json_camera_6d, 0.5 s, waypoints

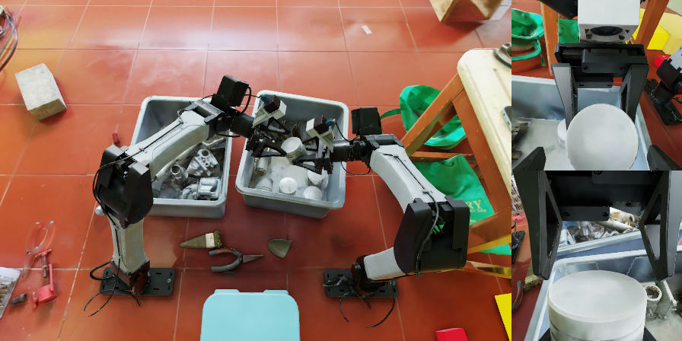R 114 -45 813, -93 5 36, 18 -78 59, 55. L 73 -75 792, 91 36 19, -18 78 -60, 78. Camera 903, 1 -47 -88
{"right": {"position": [0.114, -0.045, 0.813], "rotation": [-0.313, -0.618, -0.721, 0.184, -0.784, 0.592], "gripper": 0.055}, "left": {"position": [0.073, -0.075, 0.792], "rotation": [0.363, -0.514, -0.777, -0.185, 0.778, -0.601], "gripper": 0.078}}

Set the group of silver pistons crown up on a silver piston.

{"right": {"position": [0.114, -0.045, 0.810], "rotation": [-0.311, -0.616, -0.724, 0.186, -0.786, 0.589], "gripper": 0.015}, "left": {"position": [0.090, -0.068, 0.790], "rotation": [0.366, -0.508, -0.780, -0.178, 0.784, -0.595], "gripper": 0.078}}
